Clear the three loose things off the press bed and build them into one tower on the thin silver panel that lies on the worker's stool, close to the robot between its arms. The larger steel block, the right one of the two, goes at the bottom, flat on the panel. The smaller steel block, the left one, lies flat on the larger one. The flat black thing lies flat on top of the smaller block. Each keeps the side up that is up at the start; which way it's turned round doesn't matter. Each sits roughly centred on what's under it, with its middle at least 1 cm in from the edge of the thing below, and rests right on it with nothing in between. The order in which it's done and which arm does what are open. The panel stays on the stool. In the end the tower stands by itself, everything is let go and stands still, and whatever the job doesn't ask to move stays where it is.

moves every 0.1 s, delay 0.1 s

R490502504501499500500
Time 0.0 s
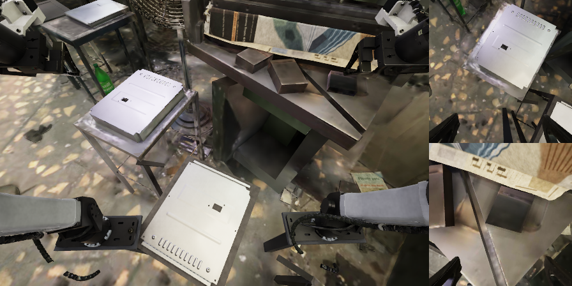C556 R591570343499587549600499502093 L414570337499587550600500503094

R480505508
R468508513502498501500
R464507517504498501500
R469504518505500501500
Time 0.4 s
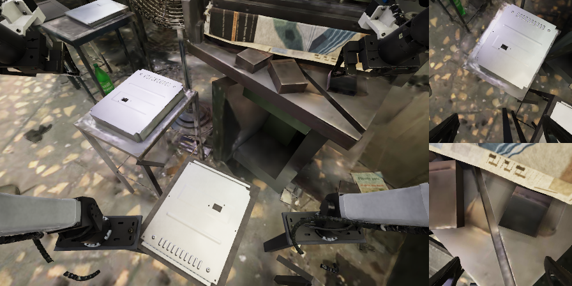C556 R583573344497588548600500508093 L414570337499587550600500503094

R469503519506501501500
R468504521506502501500
R466506522506502501500
R475505519505503501500
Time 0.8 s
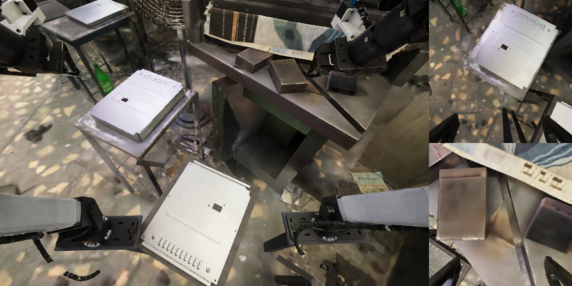C556 R569575349494586550599500513093 L414570337499587550600500503094

R480503518505503501500
R483502516505503501500
R483502515504502501500
R484503513503502500500
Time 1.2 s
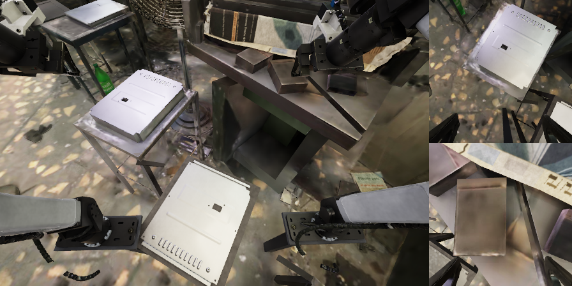C556 R564577352493585552599500513093 L414570337499587550600500503094

R487502512503502500500
R489501510503502500500
R491500509503501501500
R492500509503501501500
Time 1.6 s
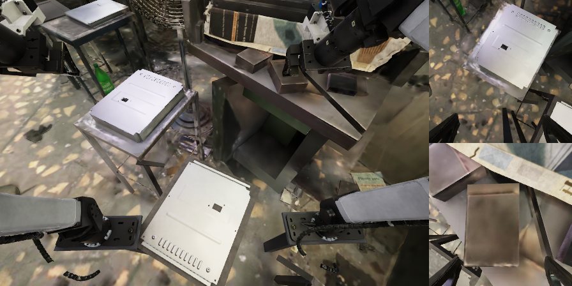C556 R559578354493584553599499514093 L414570337499587550600500503094

R491501508
R490502508
R492502507
R496501506
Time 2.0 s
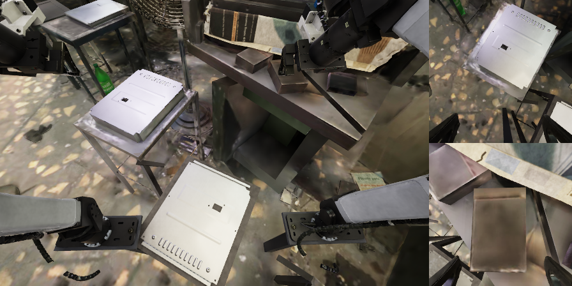C556 R557578355492584554599500514093 L414570337499587550600500503094

R498500505
R498499504
R498499504
R498500504
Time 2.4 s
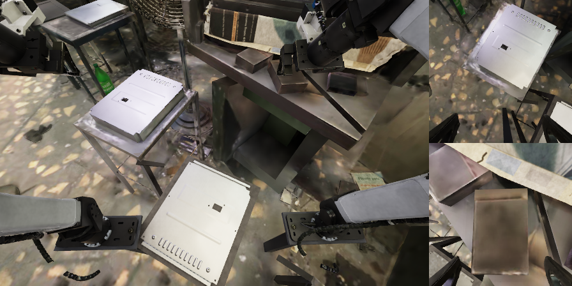C556 R557579355493584554599500514093 L414570337499587550600500503094

R499500504
R499500503
hold
hold
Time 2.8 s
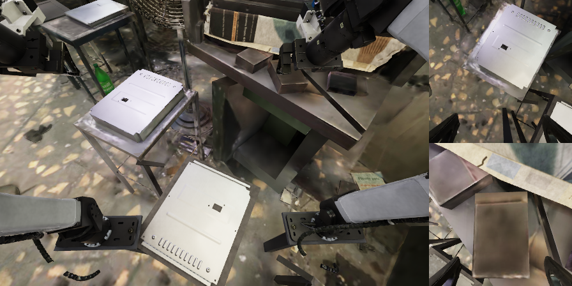C556 R556578356493583555599500513093 L414570337499587550600500503094

hold
hold
R500507504
R499513510
R498517513
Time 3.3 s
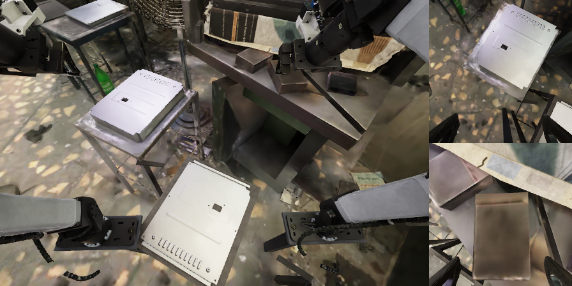C556 R556580357493583555599500513093 L414570337499587550600500503094

R498515515
R499511514
R500506511
R500505509
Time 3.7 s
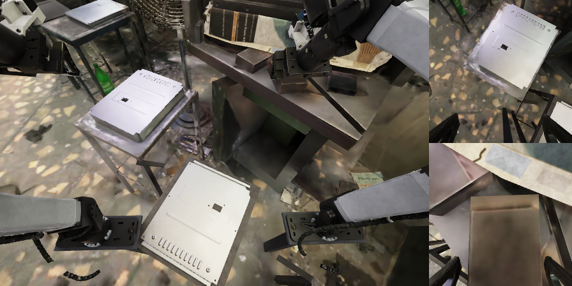C556 R555586361494584554599500513093 L414570337499587550600500503094

R500505508502500500500
R501506508
R501506508
R501506508
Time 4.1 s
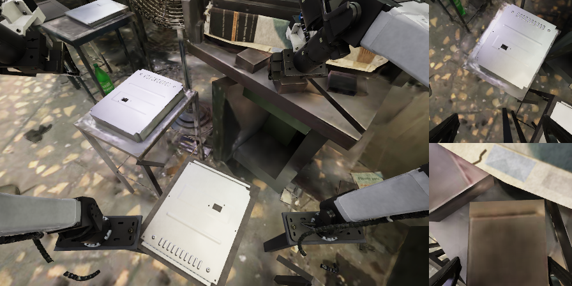C556 R554587362493583555599500513093 L414570337499587550600500503094

R502504507
R503502505
R503501503
R503500502
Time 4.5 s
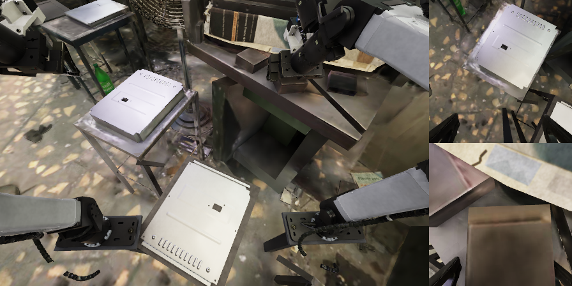C556 R553589364493583555599500513093 L414570337499587550600500503094

R504500502
R504500501
R503500501
hold
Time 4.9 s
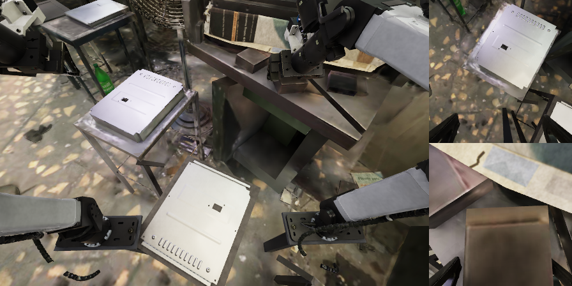C556 R554589364493583555599500512093 L414570337499587550600500503094

hold
hold
R501500500500500500463
R500500500500500500463
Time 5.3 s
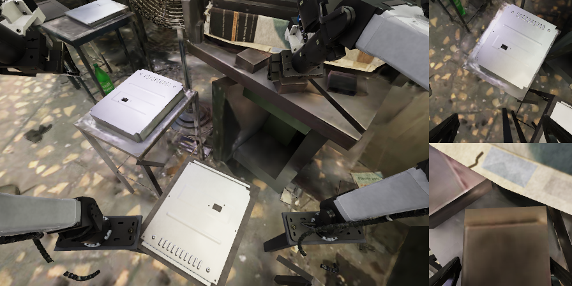C556 R555589364495583556599499512076 L414570337499587550600500503094

R499500500499500501480
R498500500499500501481
R498500500499500501481
R498500500499500501481
R497491499503500502490
R496482498507500503490
R495470498512500505490
R494458497517500506490
R494449497520501507490
R493440497523501508490
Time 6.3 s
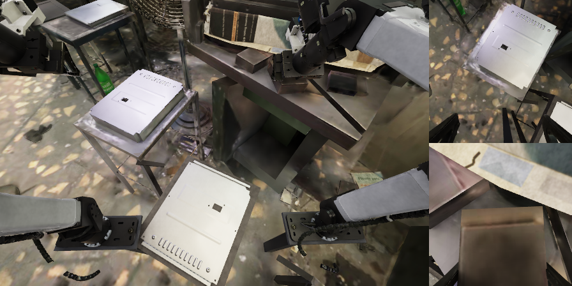C556 R555589363494582557599499512075 L414570337499587550600500503094

R493441500523501508490
R494441503523501508490
R495441506523501508490
R495441508523501507490
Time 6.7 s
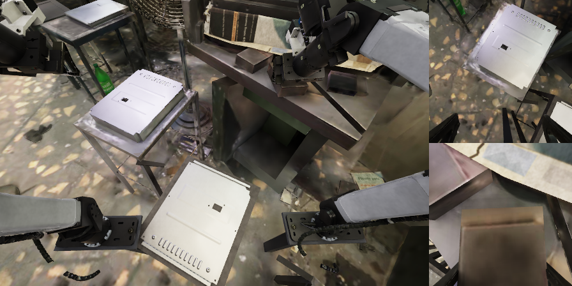C556 R554589361494582556599499512075 L414570337499587550600500503094

R495441508523501507490
R495441508523501508490
R496442508523501507490
R497442511523502507490
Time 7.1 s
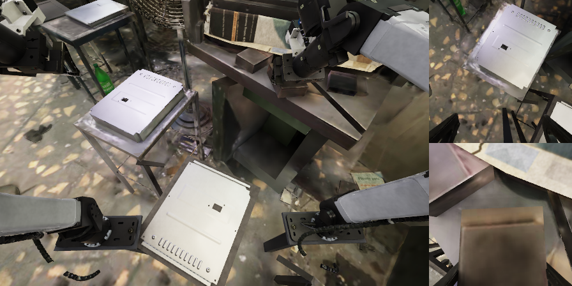C556 R554588360494583556599499513075 L414570337499587550600500503094

R497444516523502508490
R497449520522503507490
R497456523520502506490
R495464525518502505490
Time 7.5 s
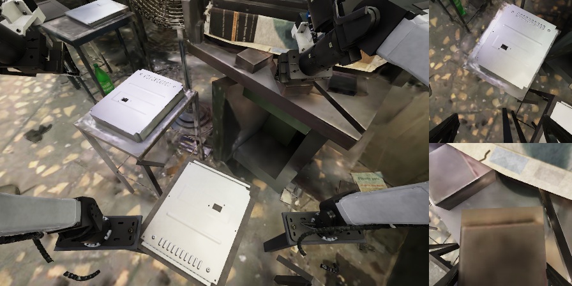C556 R555583357493580560599500512075 L414570337499587550600500503094

R494470524516501505490
R493474522514501505490
R493478520512500505490
R494481517511500504490
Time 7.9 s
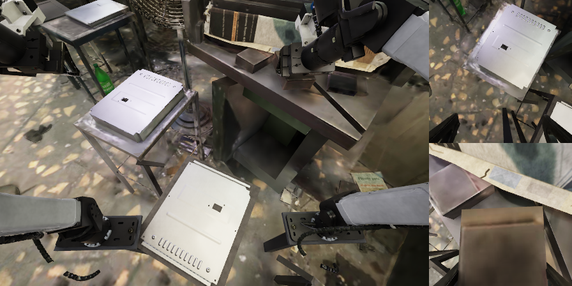C556 R555579359493576564599500511075 L414570337499587550600500503094

R494484517510500504490
R494486515509500504490
R495486515509500504490
R488487507508496504490
R480487498507492504490
R472488487506487503490
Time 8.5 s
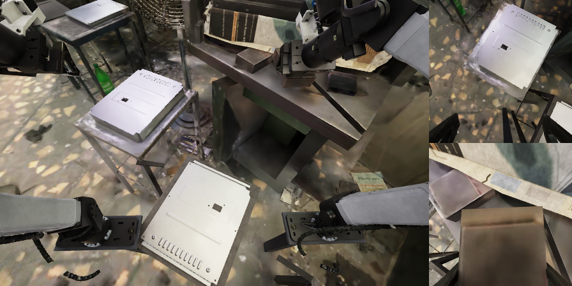C556 R554578359492575565599501511075 L414570337499587550600500503094

R465490476505482503490
R467493474503482503490
R469502471500481502490
R469512470498481500490
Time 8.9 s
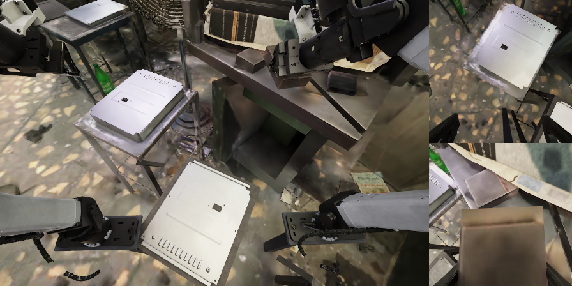C556 R546572351480572567596503526075 L414570337499587550600500503094

R468519469496481498490
R464523467495479498490
R464522466495479499490
R465521467496480499490
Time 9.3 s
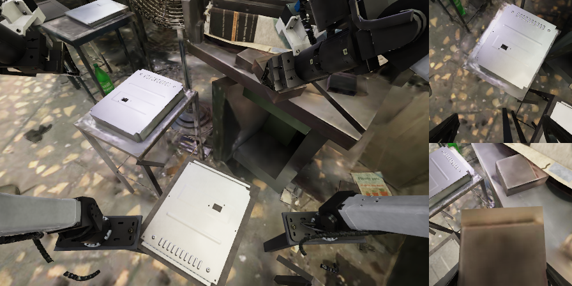C556 R539574341472574561591501540075 L414570337499587550600500503094

R466522467497480499490
R465524468497480499490
R465528467496480499490
R465531468496481498490
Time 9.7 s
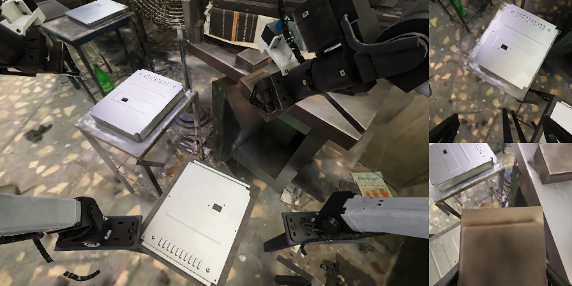C556 R531578329463576553583501556075 L414570337499587550600500503094

R465533469496481498490
R465533470497481499490
R472526480498486501490
R472526481499486502490
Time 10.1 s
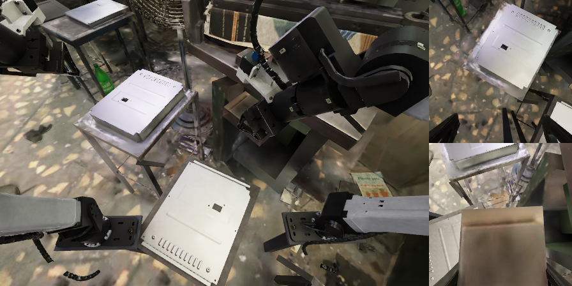C556 R523586318459581542571500570075 L414570337499587550600500503094

R470526480500486502490
R466531475500484502490
R471527480499487501490
R472530480498488501490
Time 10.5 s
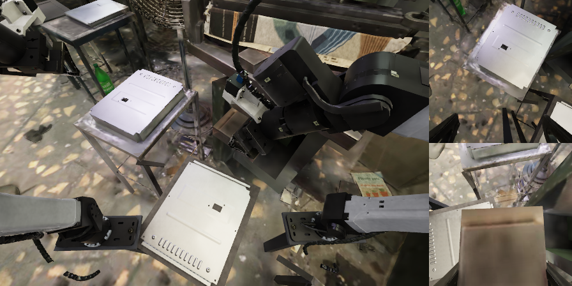C556 R517592310454581535560500580075 L414570337499587550600500503094

R473533480499488500490
R469540478499487500490
R473536480498488500490
R474540481497489499490
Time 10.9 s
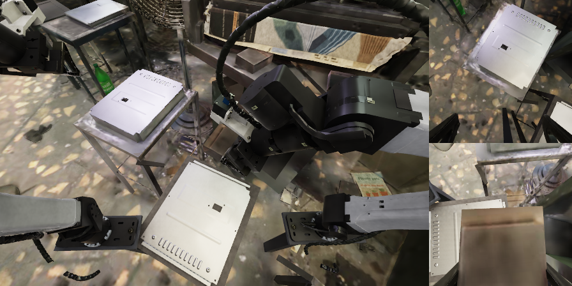C556 R512598303451582530551499586075 L414570337499587550600500503094

R474543481498490499490
R471549478498489499490
R475543481498491498490
R478545482497492498490
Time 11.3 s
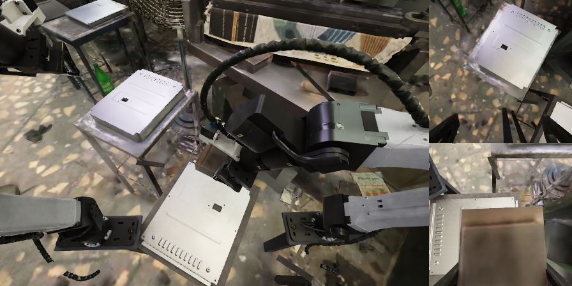C556 R508606298450582526545499589075 L414570337499587550600500503094

R479546484498494499490
R478551481498493500490
R482545484498494500490
R485548484497495499490
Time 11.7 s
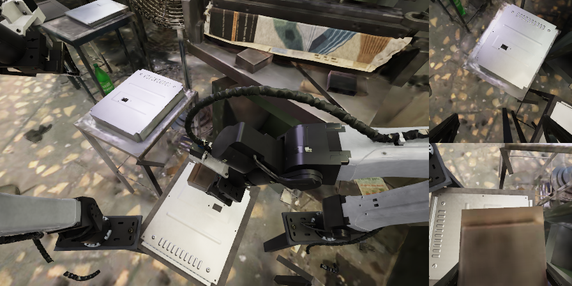C556 R503615293449583523539499592075 L414570337499587550600500503094

R487549486498496499490
R486552485498496500490
R489547486498496500490
R494544489498497499490
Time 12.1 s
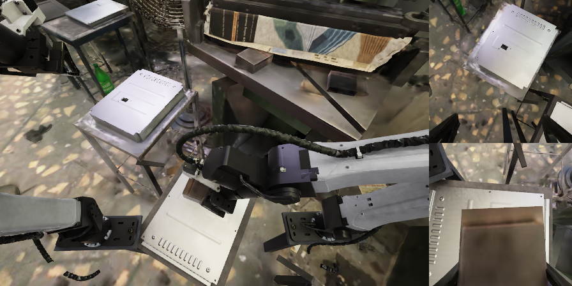C556 R499628289449584520534499594075 L414570337499587550600500503094

R496538492
R496535494
R498534493499498500490
R502533493
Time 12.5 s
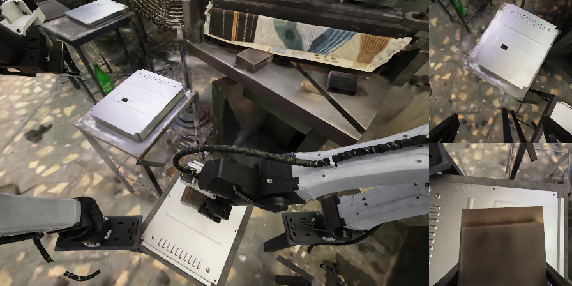C556 R497633288448583519534499594075 L414570337499587550600500503094

R504532494499498498490
R506531494499498498490
R506531494499498497490
R506530494499498497490
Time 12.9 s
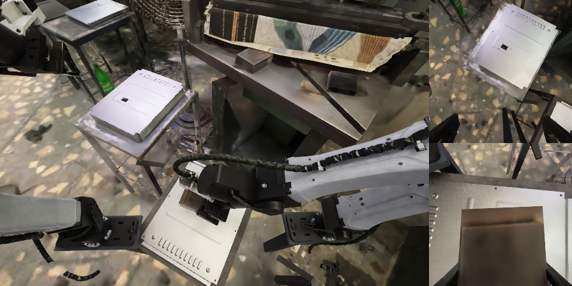C556 R496636288447583519533500594075 L414570337499587550600500503094

R507530494499498497490
R508527494499498497490
R509525494499498497490
R509523494498498497490
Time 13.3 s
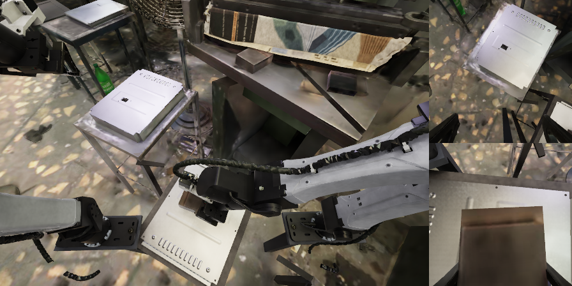C556 R495638288447583519533500594075 L414570337499587550600500503094

R509523494498498497490
R510523494498498497490
R510523494498498496490
R510521494498498496490
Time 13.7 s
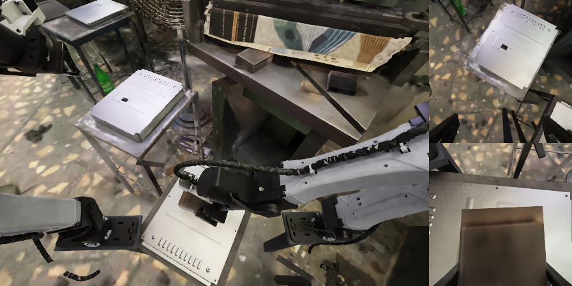C556 R496640288447583519533500594075 L414570337499587550600500503094

R506514495499498498490
R499503496
R493495498500499504490
R490492500500500505490
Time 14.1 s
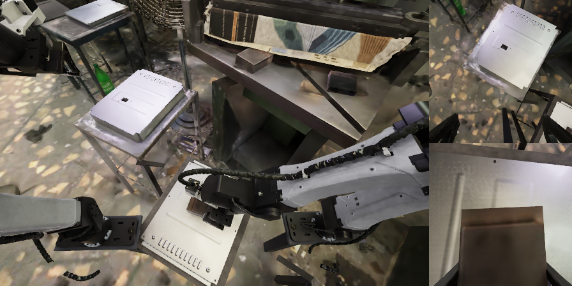C556 R500646286452586517532499595075 L414570337499587550600500503094

R490492501500500505490
R491493502500500504490
R491493502501500504490
R491493502501500504490
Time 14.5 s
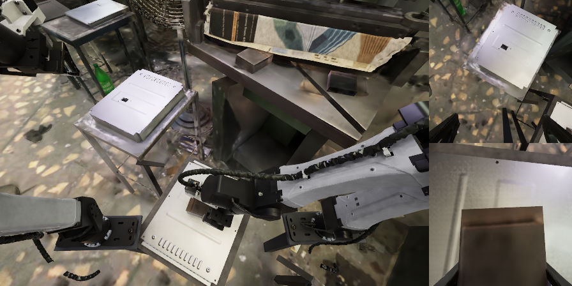C556 R500645286452586516532499595075 L414570337499587550600500503094

R491493502501500504490
R490495503501500504490
R490498503501500505490
R489500503501500505490
R489503503501500505490
R492506503501500504490
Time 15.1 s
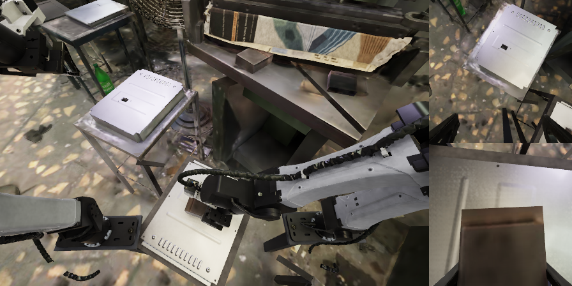C556 R498645286450585517531500595075 L414570337499587550600500503094

R495507502
R498508501500500501490
R500509501
R503511501
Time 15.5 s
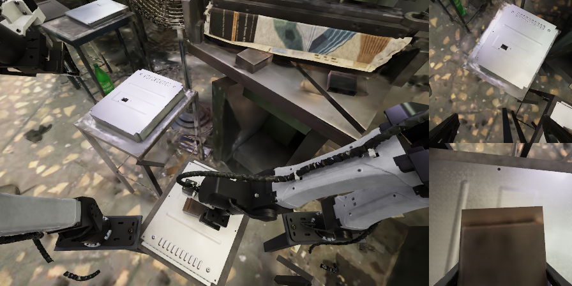C556 R497647286449585517531500595075 L414570337499587550600500503094

R504512500500500499490
R505512500
R506513499
R507514500500500499490
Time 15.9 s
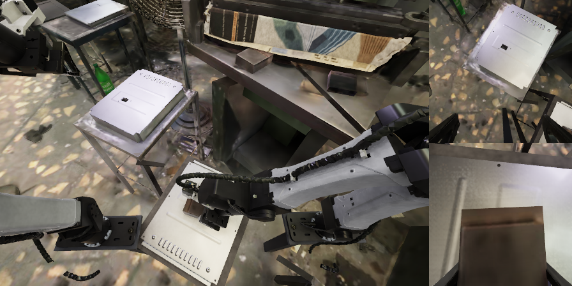C556 R497648286450585517531500595075 L414570337499587550600500503094

R509516500500500498490
R511518500499500496490
R514520499499500495490
R500500500500500500490
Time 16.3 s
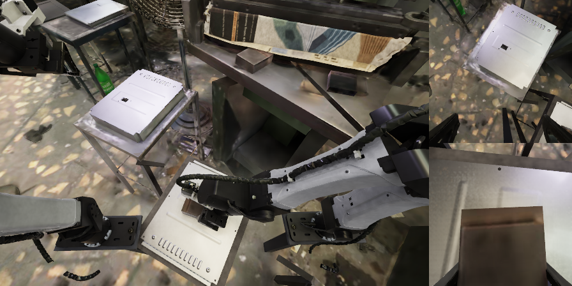C556 R495649286448584517531500595075 L414570337499587550600500503094

R500500500
hold
hold
R501500501500500500519
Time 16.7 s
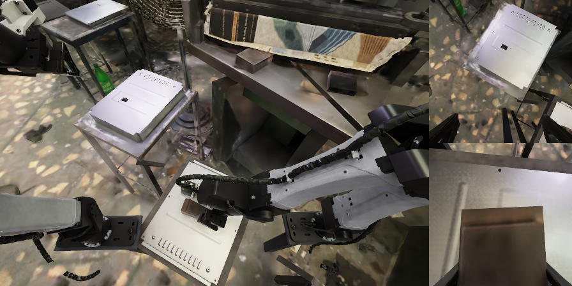C556 R495649287448584517531500595075 L414570337499587550600500503094

R501501501500500500519
R504503500500500498515
R535537495498500483500
R552562493496500472500
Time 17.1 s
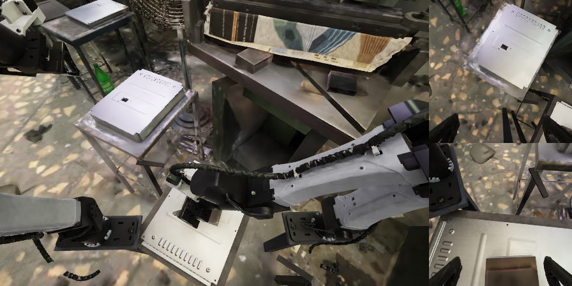C556 R482633288429567520531505595092 L414570337499587550600500503094

R552560493496500472500
R547540493496500476500
R540515492497499481500
R536491492498500487500
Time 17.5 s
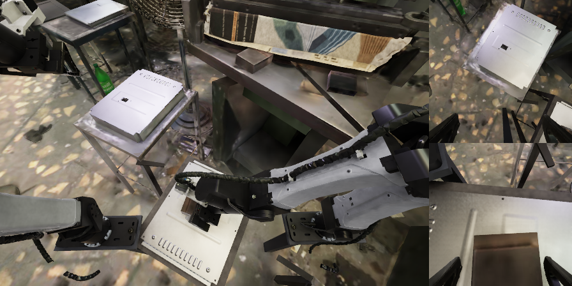C556 R490644287439577519532502595092 L414570337499587550600500503094

R536476491498500490500
R536475491498500491500
R537484490498500489500
R532498492498500487500
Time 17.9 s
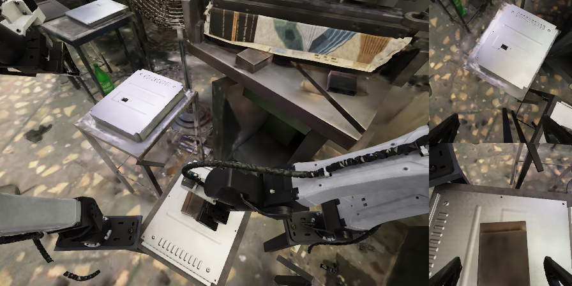C556 R495633286438576519531502595092 L414570337499587550600500503094

R526506493498501487500
R520508495498501488500
R516506496498501491500
R514504497498501492500
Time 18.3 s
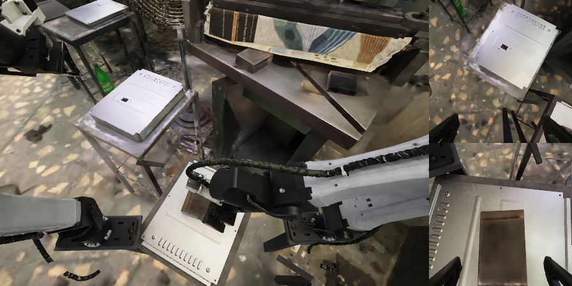C556 R499633285442579518531501595092 L414570337499587550600500503094

R513504497498501493500
R512503497499500493500
R511503497499500494500
R510504498499500495500
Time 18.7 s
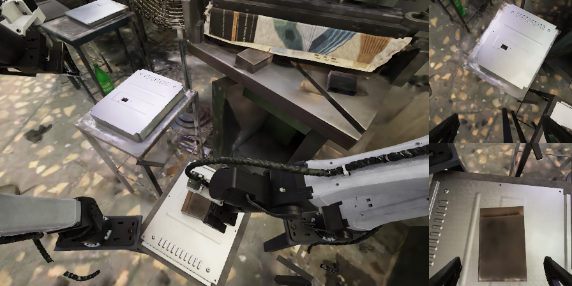C556 R500633285444581518532501595092 L414570337499587550600500503094

R508504499499500496500
R505504500
R502502500
hold
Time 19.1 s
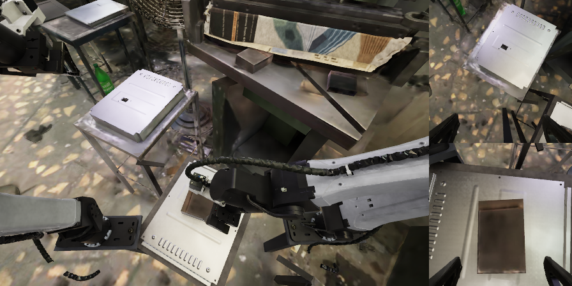C556 R502634285447583517532500595092 L414570337499587550600500503094

hold
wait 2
R501490505500502501500
R504480509500504501500
R508469515501506501500
